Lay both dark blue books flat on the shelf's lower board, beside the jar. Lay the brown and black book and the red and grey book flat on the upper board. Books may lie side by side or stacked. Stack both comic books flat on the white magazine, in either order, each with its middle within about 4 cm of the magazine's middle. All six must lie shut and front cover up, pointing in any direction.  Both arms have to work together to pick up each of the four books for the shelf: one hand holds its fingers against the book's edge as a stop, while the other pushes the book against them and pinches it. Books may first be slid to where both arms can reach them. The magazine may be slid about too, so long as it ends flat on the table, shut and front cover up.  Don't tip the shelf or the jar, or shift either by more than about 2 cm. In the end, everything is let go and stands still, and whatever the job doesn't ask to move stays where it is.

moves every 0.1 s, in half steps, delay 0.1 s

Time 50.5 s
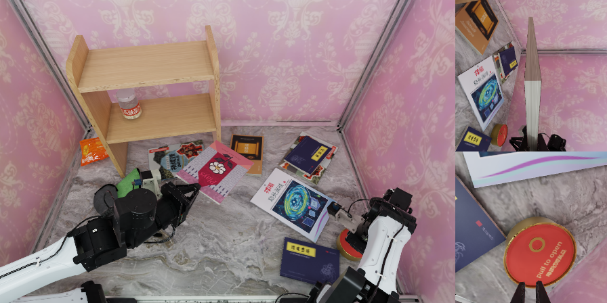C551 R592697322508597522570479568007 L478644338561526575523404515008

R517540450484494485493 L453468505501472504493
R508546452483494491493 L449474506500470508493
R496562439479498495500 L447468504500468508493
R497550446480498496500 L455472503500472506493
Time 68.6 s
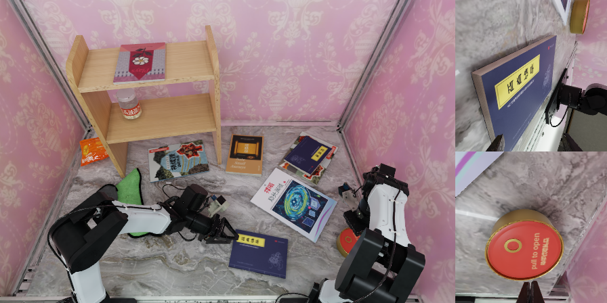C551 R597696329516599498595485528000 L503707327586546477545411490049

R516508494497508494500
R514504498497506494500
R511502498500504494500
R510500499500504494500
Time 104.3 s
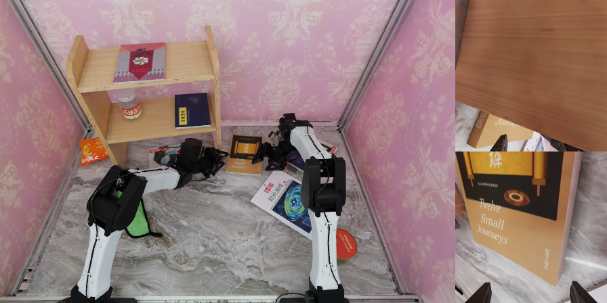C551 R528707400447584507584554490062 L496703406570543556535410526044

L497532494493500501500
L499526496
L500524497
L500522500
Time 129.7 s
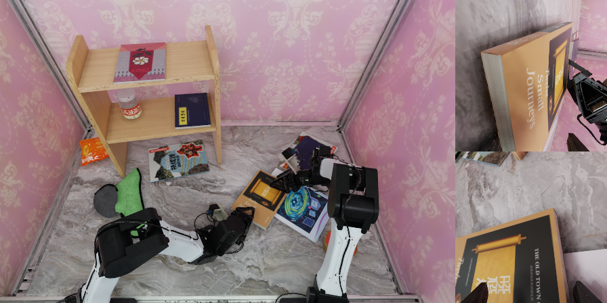C551 R540711385420555525553545571067 L517712352555543572524410535057

R504510499 L507544507492504510500
R504508502 L510544508492506510500
R503508500 L520544519491506508500
R500508497 L528544528491508508500
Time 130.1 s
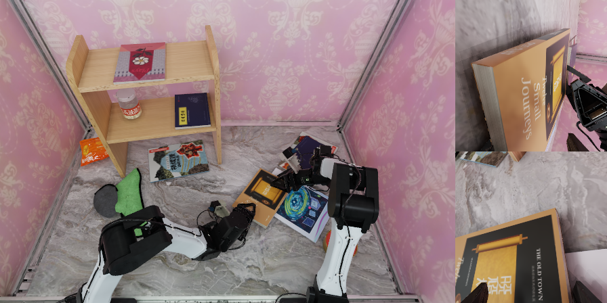C551 R541711386421555526554544572067 L518712356553542573524409535057

R495502488 L516550512491508508483
R490496482493500504500 L499554490490508509483
R486490478491498505500 L502518479499508499475
R486486475491498505500 L509478481508506485485
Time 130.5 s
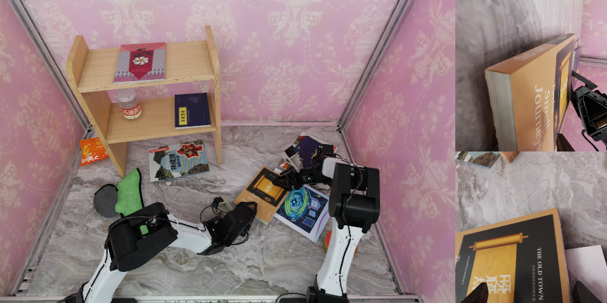C551 R543712387422556528556542571067 L520715359552545573527411536032

R486484475493498504500 L515460484512506481492
R490482480488496505500 L516442482517506477474
R495478483484496506500 L514432479520506477474
R503438492487496506500 L514402477521506476475
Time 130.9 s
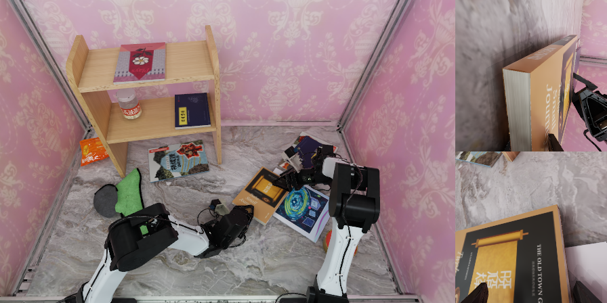C551 R543710386422557525555546570067 L517716358553541574525409533026

R508404503494496505500 L512370478523504474475
R508410506498496504500 L518364481521506476476
R507428502 L525372483521506476477
R500450497498498504500 L529394482517508477480
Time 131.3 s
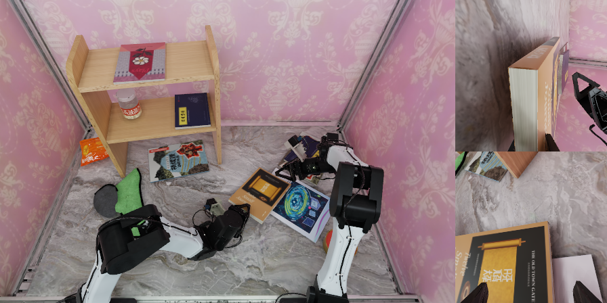C551 R546699390422557525555545570067 L515707358552537577522407529019

R497462494 L529414479514510479482
R499468499501498504500 L529416479512512478482
R499470501 L532414479512512478482
R500472503506498503500 L532412479512512478490
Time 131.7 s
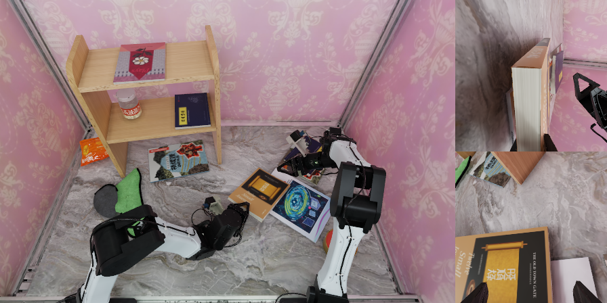C551 R546695391421557525555546570067 L514706358552536578522407529018

R500474503 L534410478514512477490
R500476503 L534408478514512477490
R499478501 L535410479514512477490
R497486500 L536412481514512477490
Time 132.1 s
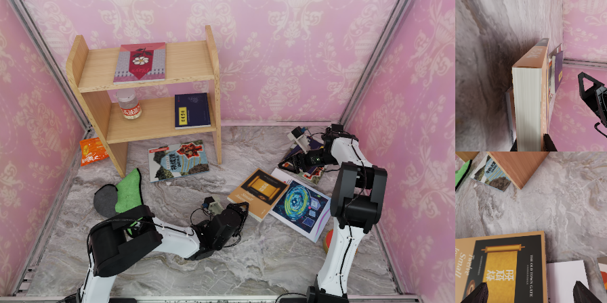C551 R547692392422557526555545570067 L513705357551537577523407529018

R496494496 L538414479514512477490
R495496494 L538414479514512477490
R494496497 L538414479514512477490
R494494497 L536420483514512477490
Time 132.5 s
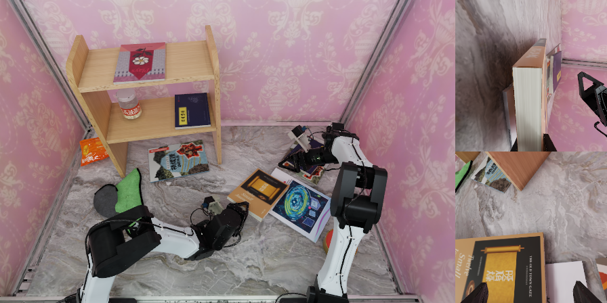C551 R547692393422557525555545570067 L514703357552535578522407528017

R494494497 L533438486511512479485
R496494498 L526452493507508481486
R496496498 L521456500507506481486
L517456504507502481490
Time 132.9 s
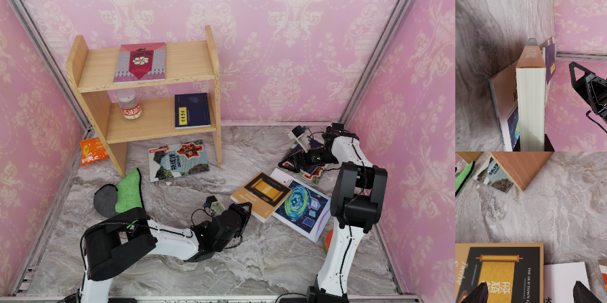C551 R546691392421556525554545571067 L516700354556533576522406525015

L512458505507500481490
L510458508505498482490
L507460510507496483490
L504462513507494483490
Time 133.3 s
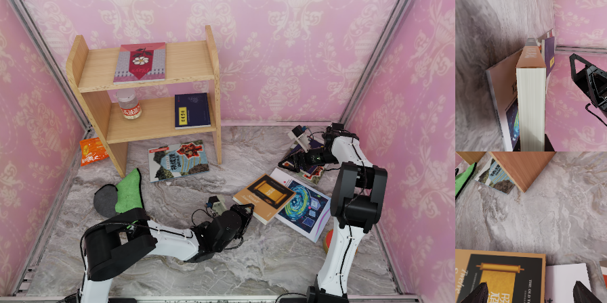C551 R546691392420555525554546571067 L518700353558533574522406525015

L502464514505494485490
L499470511505494488490
L498478510503494492490
L498486507502496496490
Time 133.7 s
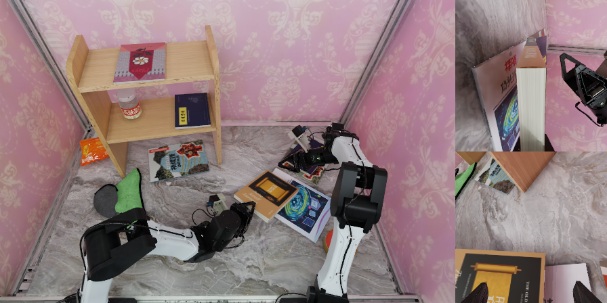C551 R546691392420555525554546571067 L518697354560528575517404523015

L497494506
hold
hold
hold
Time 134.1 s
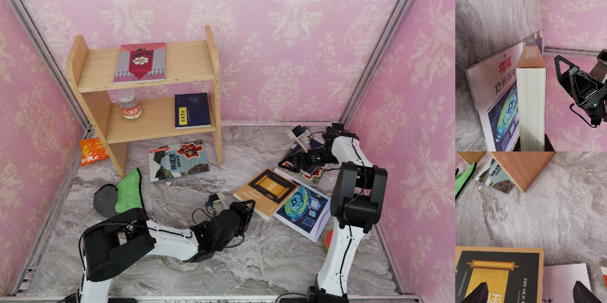C551 R546691392420555525554546571067 L518695354559526576515404522015

R504506510489506494500 L484478501498488507490
R507512520476512489500 L466454501495476512490
R510514523474514489500 L460448504496472514490
R516516526471518486500 L455440498498472515490
R513518523467520484500 L447454492496474520490
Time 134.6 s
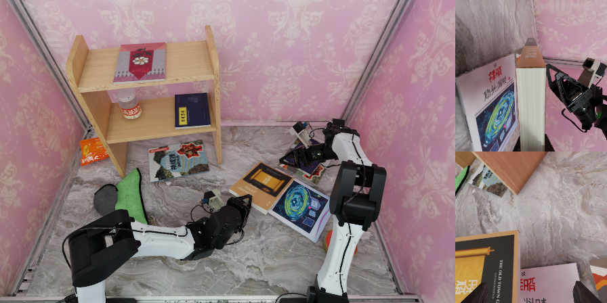C551 R548690396423558526558547566067 L515685355552526582513404523015

R516516529466522480500 L436468485493472525490
R512514522471518483500 L447488489493478525490
R515516516471520483500 L447484489495478524490
R519522509470522481500 L444478486496480522490
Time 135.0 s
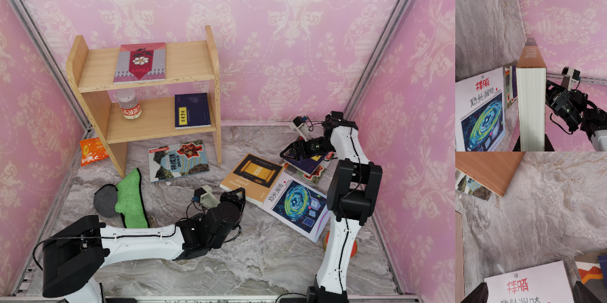C551 R550690401429565526566550556067 L508674353541527587513404524015

R523522514470526479500 L437468481497478524490
R517520509475520482500 L450476486498484521490
R518518505478522482500 L448470487499484520490
R524518503478524482500 L443474487499482523490
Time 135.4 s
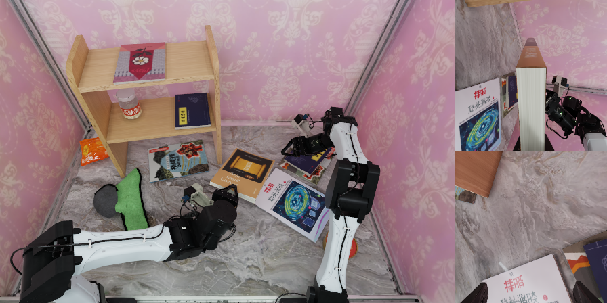C551 R553691403437573525575550543067 L500664351533527590513404524015

R531518504480528481500 L434470481497482524490
R524512505485522484500 L448482485498484521490
R527508503488524481504 L444476486499484520490
R530502500490526480500 L438478486500484521490
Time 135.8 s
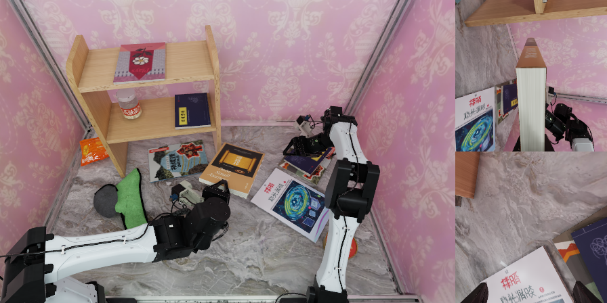C551 R556694403443579525582549531068 L493656349527526593513404524015

R534498499491530478500 L430472482500484524490
R538494498491532478500 L425462479502482523490
R541484501494534476500 L423456481502482523490
R542480502496536474500 L423460481502482523490
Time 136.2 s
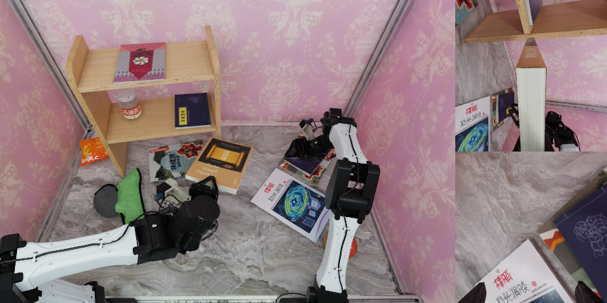C551 R560697402452584524588545516070 L484645346521524595513403522015

R545484499496536474500 L422466482500482524490
R547486498494538476500 L423470481502484526490
R547486498496538477500 L424472482502484526490
R548484497497538476500 L424472482500486524490
